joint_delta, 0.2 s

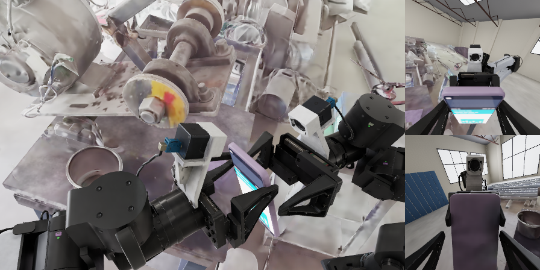R joints 50 59 34 31 -61 19, 74 6 319, -35 93 5, 90 35 -25, 94. L joints -85 35 32 7 -17 -14, 77 28 343, 38 -92 6, -90 -36 25, 76. Camera -122 153 666, 64 -16 -75, -16 -98 8

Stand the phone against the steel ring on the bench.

R433397441490504500501 L487496502492461511485
